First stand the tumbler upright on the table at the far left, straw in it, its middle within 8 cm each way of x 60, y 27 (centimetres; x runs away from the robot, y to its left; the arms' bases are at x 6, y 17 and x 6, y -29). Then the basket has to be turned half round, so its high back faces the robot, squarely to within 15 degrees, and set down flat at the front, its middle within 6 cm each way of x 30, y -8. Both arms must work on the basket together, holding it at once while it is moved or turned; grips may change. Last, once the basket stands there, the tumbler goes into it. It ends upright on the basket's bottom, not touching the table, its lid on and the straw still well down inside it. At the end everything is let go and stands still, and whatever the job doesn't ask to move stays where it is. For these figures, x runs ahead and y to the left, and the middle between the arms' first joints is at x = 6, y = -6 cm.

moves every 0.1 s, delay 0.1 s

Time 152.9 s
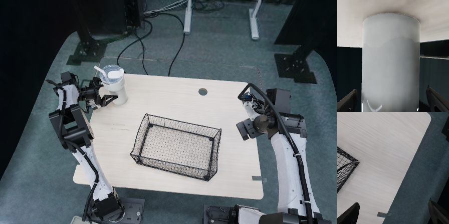C561 R578674333507589545589474538091 L436704394581540544451503587091

L512491502
L510491500
L508489499
L505488498
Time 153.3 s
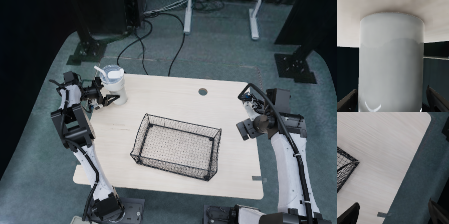C561 R578674333507589545589474538091 L437705395581539543451504587091

L504487498
L504487498
L504487498
L504489499
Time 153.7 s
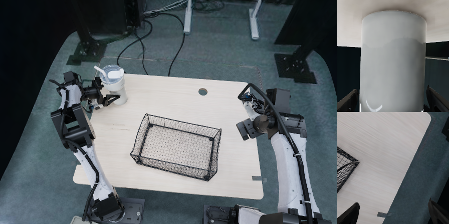C561 R578674333507589545589474538091 L438704395581540544451503587091

L503494500
L502500499
L500504499
L500503500
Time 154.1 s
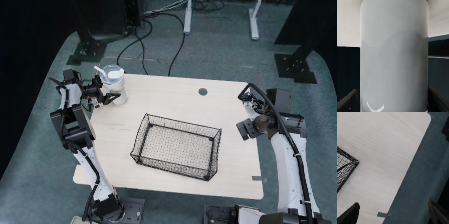C561 R578674333507589545589474538091 L439702394580540544451502587091

hold
hold
L500501500500501500460
L500500500500501500460
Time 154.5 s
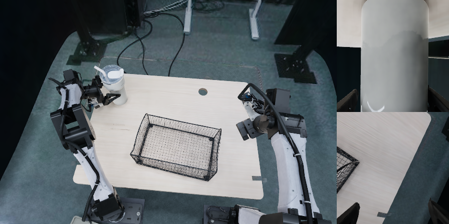C561 R578674333507589545589474538091 L438702395580541544451502587083

L500500500500501500460
L500500501500501500460
L499500501500501500460
L500490502
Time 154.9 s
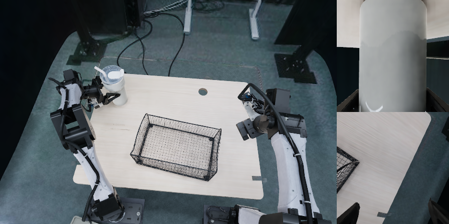C561 R578674333507589545589474538091 L438702394580542543451502587083

L500479502
L509463499503503499490
L518447496505505498490
L533436490507508497490
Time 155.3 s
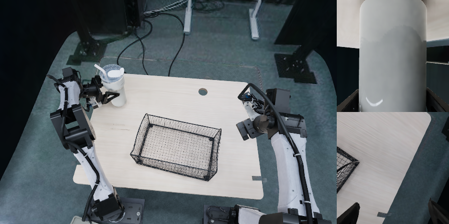C561 R578674333507589545589474538091 L439699393579546540452508587083

L543425486510511498490
L533431490512509498490
L535427488515509499490
L538428483513509498490
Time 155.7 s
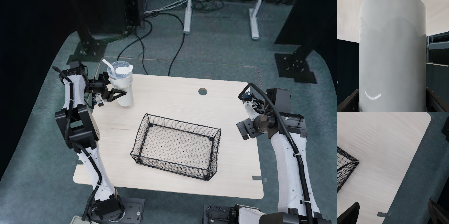C561 R578674333507589545589474538091 L451688388583547532460509591083

L548428475511511496490
L539440481511509496490
L541442479511510496490
L537450477508509495490
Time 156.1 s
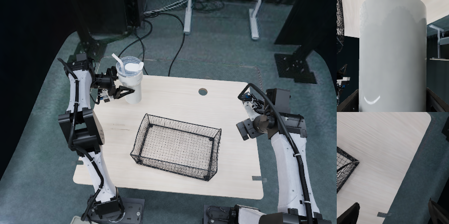C561 R578674333507589545589474538091 L464676382585546524470506595083

L538452476508509495490
L540451475509509495490
L530457478507507495490
L530463476505507494490
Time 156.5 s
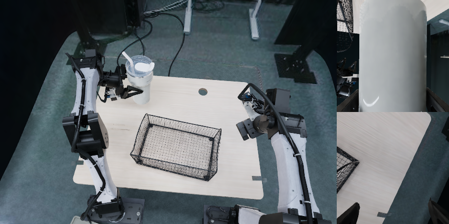C561 R578674333507589545589474538091 L475668376587546517478504598083

L531467475505508494490
L537466470504509494490
L530467474505508494490
L529469472505508494490
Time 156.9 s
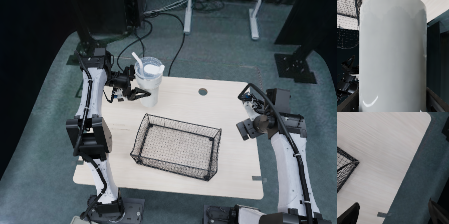C561 R578674333507589545589474538091 L484664369588546510487505599083

L530472470504508493490
L535473465503510493490
L529474472504508493490
L527475470504509493490
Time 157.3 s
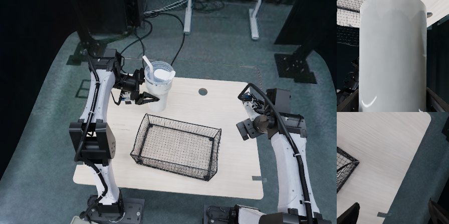C561 R578674333507589545589474538091 L493662362589546502496505600083

L527478467503509493490
L532480462503511493490
L527479468503509493490
L525481468503509493490
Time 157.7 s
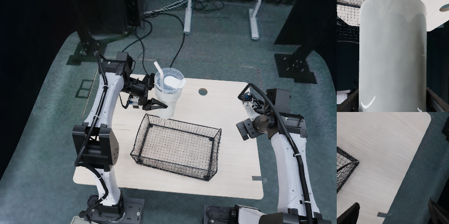C561 R578674333507589545589474538091 L502661353588546493506505600083

L525484466503510493490
L529487461503512493490
L523486469503509492490
L522488470503509492490
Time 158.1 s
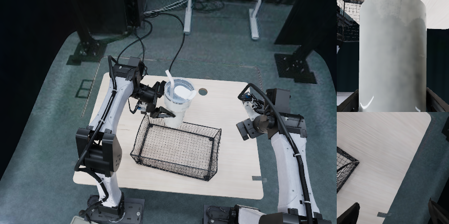C561 R578674333507589545589474538091 L509663343587547482517506598083

L523491469503510492490
L528494463502512492490
L522491470503509492490
L521494472502509492490
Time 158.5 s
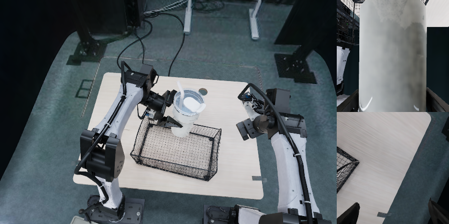C561 R578674333507589545589474538091 L517667335584547473527506596083

L522498473502510492490
L527504468501512492490
L520500475501509492490
L517505481500508492490
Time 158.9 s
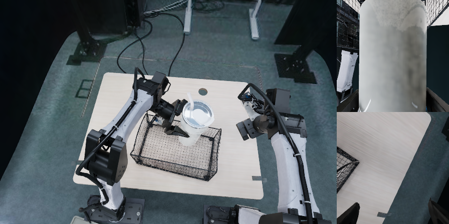C561 R578674333507589545589474538091 L524672327581547464538505592083

L518511486500509492490
L522521484499511492490
L518518488497508493490
L512525492496505494490
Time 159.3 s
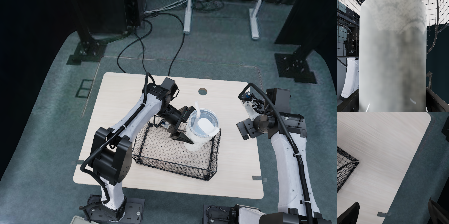C561 R578674333507589545589474538091 L529679323578546458547502588083

L508526495496503494490
L507530495496503494490
L506526493495503494490
L504520494495502494490
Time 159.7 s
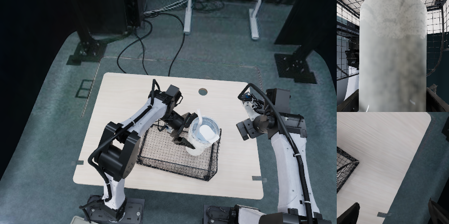C561 R578674333507589545589474538091 L530690323577546456549502587083

L503514495496501494490
L503512495496501494490
L503510494496500494490
L503508494495500494490
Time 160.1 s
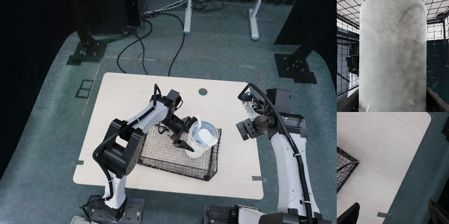C561 R578674333507589545589474538091 L531695323577546456549500587083

L503505494495500494490
L503504494494500495490
L503504494494500495490
L503505494494500495490
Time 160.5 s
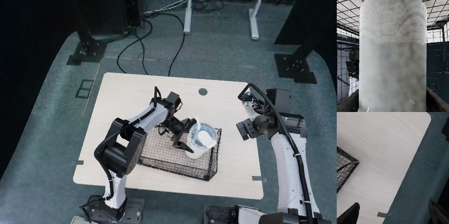C561 R578674333507589545589474538091 L531698323577546456549500587083

L503503494494500495490
L502501493494500495490
L502501493494500496490
L502501494494500496490
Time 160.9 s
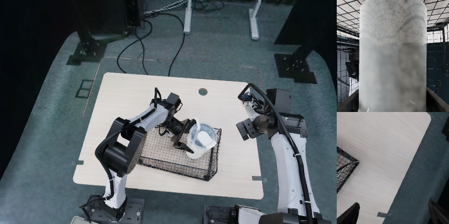C561 R578674333507589545589474538091 L531699323578545456550499587083

L502501494494500496490
L502501494494500496490
L501500495495500497490
L501500497497500498490
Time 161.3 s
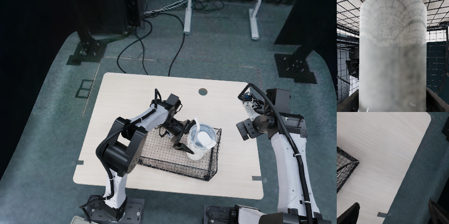C561 R578674333507589545589474538091 L531699322579542454550501587083

hold
hold
hold
hold
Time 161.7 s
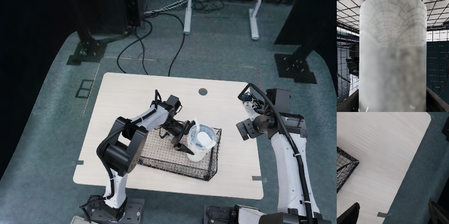C561 R578674333507589545589474538091 L531700322579541454550502587083

hold
L500499500500500500514
L500499500500500500509
L500499500500500500509
L499503501
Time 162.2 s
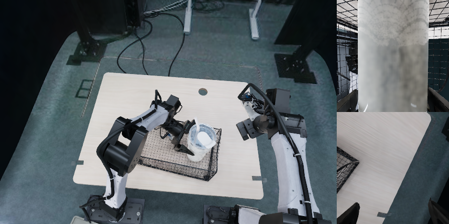C561 R578674333507589545589474538091 L532698321580537453550502587091

L498505501502500503500
L498505501502500504500
L491502506502498504500
L484499511502495503500
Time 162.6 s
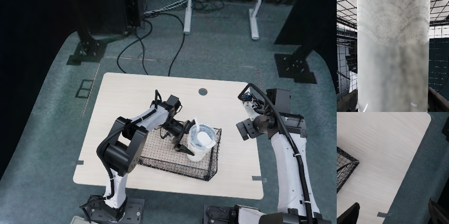C561 R578674333507589545589474538091 L532699321580539453550502587091

L473489517502493502500
L462479521501491501500
L465460519505491500500
L475443517510492497500
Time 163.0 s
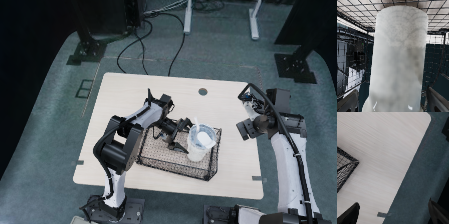C561 R578674333507589545589474538091 L522696325582539457541512590091

L484431511511492497500
L486428507509492498500
L482431506505490499500
L478434507503488500500
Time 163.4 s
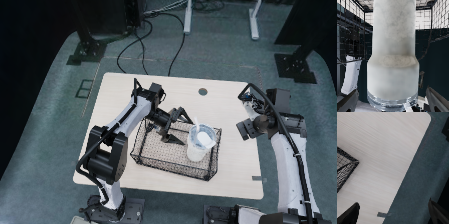C561 R578674333507589545589474538091 L518675326585540466535503593091

L476439508502488500500
L476442506502488500500
L483461505503492500500
L489478504503495500500
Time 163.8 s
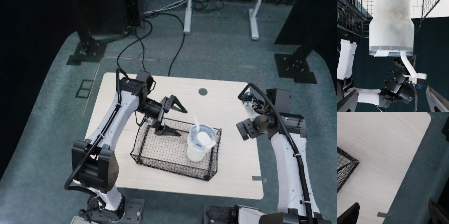C561 R578674333507589545589474538091 L512658328589540476525503597091

L494490502502497500500
L494493502
L494493502
L494493501
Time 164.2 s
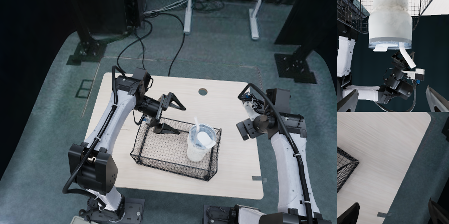C561 R578674333507589545589474538091 L512657329589540477524503597091

L496493501
L498494500
L499496500
L499499501
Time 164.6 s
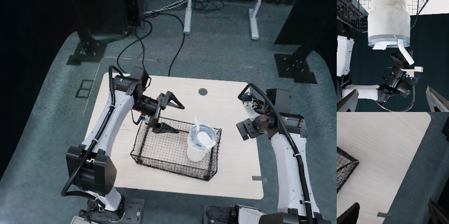C561 R578674333507589545589474538091 L511655329589540479523501597091

hold
hold
hold
hold
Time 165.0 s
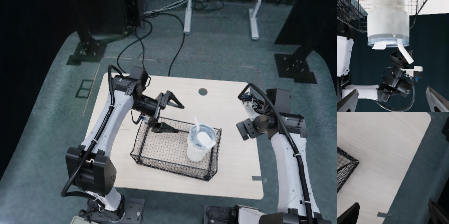C561 R578674333507589545589474538091 L511655329589540479522501597091

hold
hold
hold
hold
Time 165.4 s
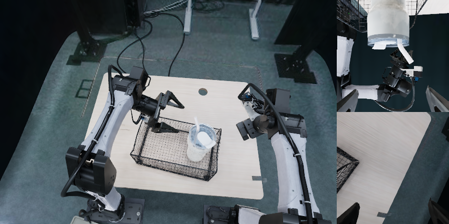C561 R578674333507589545589474538091 L511655329589540479522501597091

hold
hold
hold
hold
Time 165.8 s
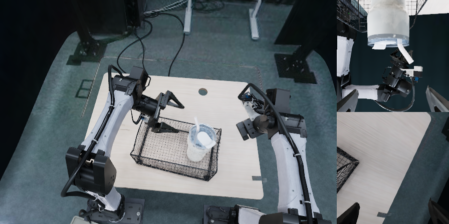C561 R578674333507589545589474538091 L511655329589540479522501597091

done
